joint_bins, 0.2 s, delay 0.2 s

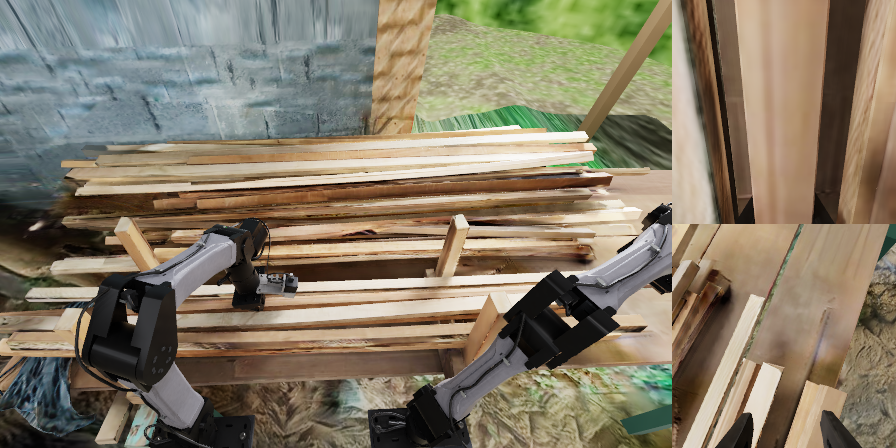R joints -65 119 130 -65 3 2, 213 -703 246, 21 -53 -82, -93 -37 1, 45. L joints -18 96 68 -63 7 72, 269 129 70, -6 -10 -99, -100 -1 6, 26. Camera -122 -49 807, 66 -3 -75, -4 -100 0

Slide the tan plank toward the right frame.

128 128 128 128 128 128 124 130 127 126 129 129 131 42
